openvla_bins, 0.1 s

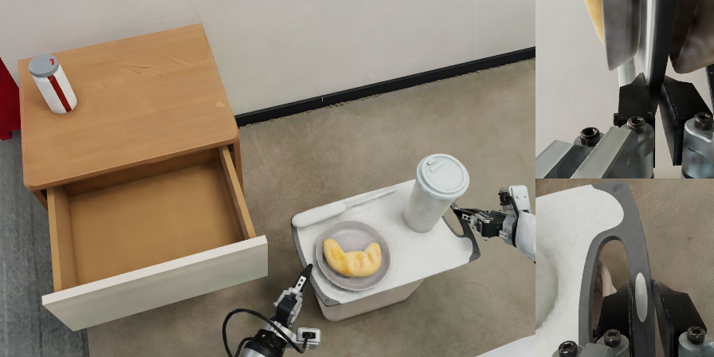R 392 67 1020, -40 -20 90, 92 -12 38, 13. L 79 173 958, 48 -73 48, 0 54 84, 7. Camera 1134, 0 -54 -84

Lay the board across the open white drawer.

128 122 118 128 128 128 0 128 122 119 128 128 128 0
